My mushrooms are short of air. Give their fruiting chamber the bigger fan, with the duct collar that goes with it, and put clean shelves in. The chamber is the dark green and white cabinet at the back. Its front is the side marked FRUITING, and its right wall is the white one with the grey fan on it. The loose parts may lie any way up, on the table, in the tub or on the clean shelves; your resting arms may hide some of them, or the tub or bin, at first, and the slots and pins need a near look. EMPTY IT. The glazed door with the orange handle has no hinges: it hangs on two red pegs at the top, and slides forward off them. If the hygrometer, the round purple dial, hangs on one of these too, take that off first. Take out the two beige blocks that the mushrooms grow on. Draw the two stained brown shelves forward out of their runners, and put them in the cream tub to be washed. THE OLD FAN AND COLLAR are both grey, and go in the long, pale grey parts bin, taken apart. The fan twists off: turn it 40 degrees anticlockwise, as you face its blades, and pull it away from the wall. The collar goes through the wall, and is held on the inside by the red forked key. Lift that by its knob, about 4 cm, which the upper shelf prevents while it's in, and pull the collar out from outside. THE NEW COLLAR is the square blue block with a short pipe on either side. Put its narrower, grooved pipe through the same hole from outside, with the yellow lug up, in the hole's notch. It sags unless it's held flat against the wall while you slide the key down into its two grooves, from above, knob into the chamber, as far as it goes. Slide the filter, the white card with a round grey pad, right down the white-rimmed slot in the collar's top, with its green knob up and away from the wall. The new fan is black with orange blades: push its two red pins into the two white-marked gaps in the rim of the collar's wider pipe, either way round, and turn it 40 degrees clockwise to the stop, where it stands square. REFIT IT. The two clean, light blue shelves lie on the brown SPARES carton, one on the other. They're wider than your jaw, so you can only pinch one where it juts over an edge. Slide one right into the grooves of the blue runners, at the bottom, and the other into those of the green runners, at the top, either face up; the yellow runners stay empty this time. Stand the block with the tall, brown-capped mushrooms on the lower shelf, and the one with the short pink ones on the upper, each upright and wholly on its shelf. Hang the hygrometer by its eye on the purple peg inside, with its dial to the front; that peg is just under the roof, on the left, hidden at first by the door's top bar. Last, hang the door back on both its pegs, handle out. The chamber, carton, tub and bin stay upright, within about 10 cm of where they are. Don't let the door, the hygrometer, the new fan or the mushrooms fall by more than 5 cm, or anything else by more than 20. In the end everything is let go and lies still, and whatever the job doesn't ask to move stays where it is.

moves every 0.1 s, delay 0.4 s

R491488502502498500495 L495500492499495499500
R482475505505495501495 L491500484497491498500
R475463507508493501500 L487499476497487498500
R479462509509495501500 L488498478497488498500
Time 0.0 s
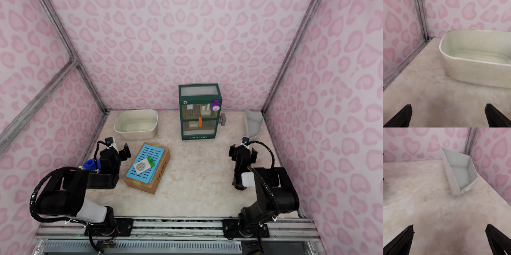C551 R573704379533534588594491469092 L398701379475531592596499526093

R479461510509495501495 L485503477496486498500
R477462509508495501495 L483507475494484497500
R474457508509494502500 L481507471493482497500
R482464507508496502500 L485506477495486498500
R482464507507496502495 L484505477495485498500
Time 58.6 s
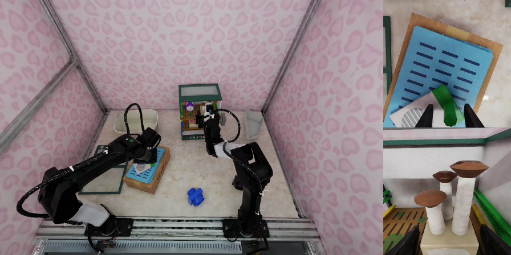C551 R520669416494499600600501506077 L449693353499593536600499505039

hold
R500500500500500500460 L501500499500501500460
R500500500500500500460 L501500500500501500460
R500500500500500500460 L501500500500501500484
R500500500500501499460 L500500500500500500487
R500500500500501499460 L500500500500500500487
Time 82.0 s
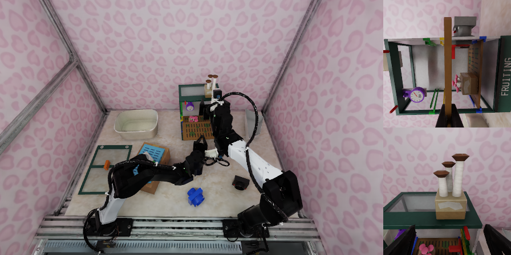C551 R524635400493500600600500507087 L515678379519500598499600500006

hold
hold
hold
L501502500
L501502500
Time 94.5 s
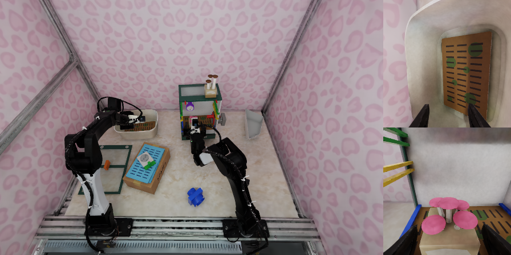C551 R504694416494499600600500506082 L414697419523579558506558419049

L501503499
L501504499
L501503500
L501503501
L501502501
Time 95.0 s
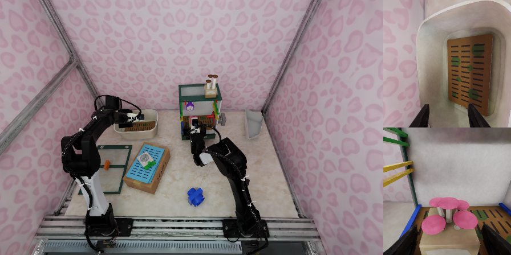C551 R504694416494499600600500506082 L415692418522577560506560420049

L501502501
L501502501
L501502501
L501502501
L500502501
L500502501
L500502501
L500502501
L500502501
L500502501
L500502501
R500500500500500500460 L499502501
R500500500500500500460
R500500500500500500460
R500500500500500500460
R500500500499500500460
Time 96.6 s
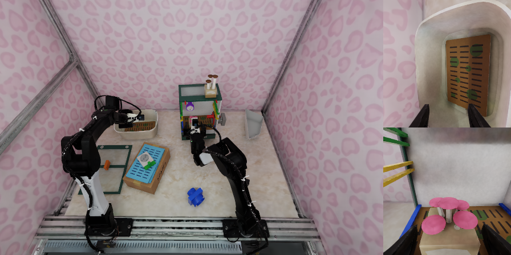C551 R504694416494499600600500506072 L415692418523577559506560420049

R500500500499500500460
R500495500
R500490500
R500490500
R500490500
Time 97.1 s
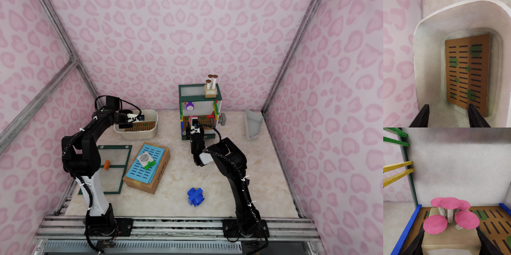C551 R504694416494499600600500506053 L415693418523577559506559420049

R500490500
R501490500
R501491500
R501491500
R500492499502500502490
R500492500503500502490
R500492500503500502490
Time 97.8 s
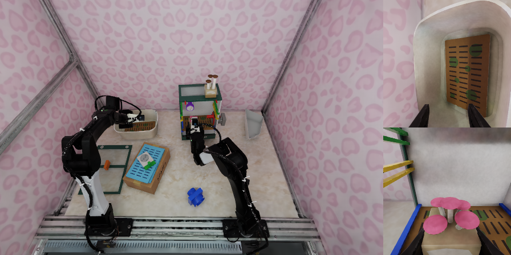C551 R504693416494501600600499506053 L415693418523577559506559420049

R500492500503500502490
R500492500503500502490
R500492500503500502490
R500493500503500502490
R500493500503500502490
R500494500
R500497500
hold
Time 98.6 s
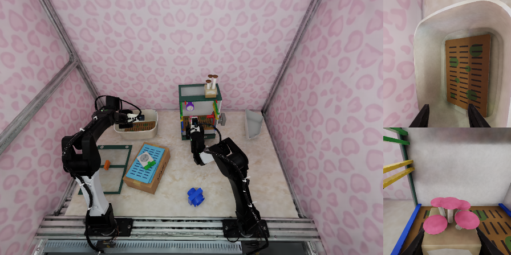C551 R504693416494502600600499506053 L415693418523577559506560420049

hold
hold
hold
hold
R500504485
